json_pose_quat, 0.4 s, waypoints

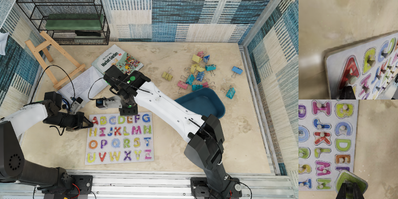R 290 67 128, 4 24 -97, 99 12 7, 8. L 248 243 18, 3 -65 -76, 6 -76 65, 0. Camera 47 -41 791, 40 2 -92, 2 -100 -1
{"right": {"position": [0.290, 0.067, 0.128], "rotation": [0.066, -0.655, -0.745, -0.106], "gripper": 0.008}, "left": {"position": [0.248, 0.243, 0.018], "rotation": [0.345, 0.938, 0.034, 0.003], "gripper": 0.000}}

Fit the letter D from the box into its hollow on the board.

{"right": {"position": [0.278, 0.102, 0.073], "rotation": [0.076, -0.510, -0.855, -0.059], "gripper": 0.000}, "left": {"position": [0.242, 0.251, 0.006], "rotation": [0.310, 0.950, 0.036, -0.009]}}
